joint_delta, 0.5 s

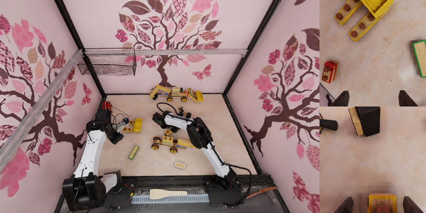R joints 45 141 112 -71 45 104, 392 -82 34, 41 -58 -71, -82 -57 0, 59. L joints 7 67 58 -61 6 52, 251 316 160, 34 -6 -94, -70 -69 -21, 59. Camera -123 63 887, 63 -1 -77, -2 -100 0

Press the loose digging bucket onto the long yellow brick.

R518476602416449476501 L500500500500500500501
